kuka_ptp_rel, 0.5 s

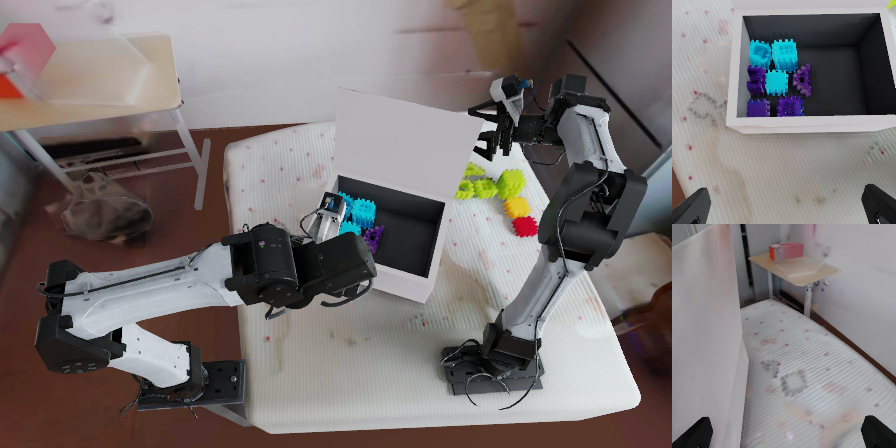R joints -21 109 97 -59 -73 -69, 431 -299 257, 43 86 -28, 89 -45 -3, 94. L joints -81 82 85 -70 -34 -51, 141 19 256, 60 -23 -76, -39 -92 -2, 94. Camera -172 22 865, 53 -3 -85, -7 -100 -1

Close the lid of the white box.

R: PTP_REL {A1 1.90, A2 -24.62, A3 -23.28, A4 -0.47, A5 7.40, A6 0.93}
R: GRIP(94.6)
L: GRIP(94.5)
